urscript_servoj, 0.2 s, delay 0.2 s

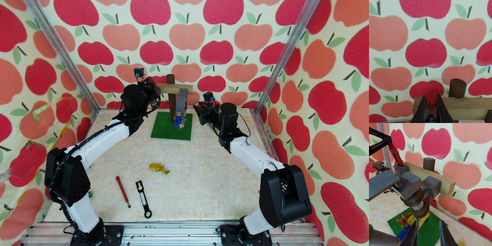R joints 15 92 64 23 -21 -7, 468 -118 300, 81 58 -8, 59 -80 9, 29. L joints -26 107 92 21 -21 2, 542 105 390, 99 -8 10, -9 -100 0, 14. Camera -59 -56 798, 65 0 -76, 0 -100 0
servoj([0.2626, 1.6069, 1.1167, 0.3953, -0.3722, -0.1192]) # right
rq_move(179) # right
servoj([-0.4589, 1.8759, 1.6065, 0.3601, -0.3665, 0.0277]) # left
rq_move(217) # left

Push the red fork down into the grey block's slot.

servoj([-0.4659, 1.8773, 1.6000, 0.3643, -0.3800, 0.0229]) # left
rq_move(255) # left
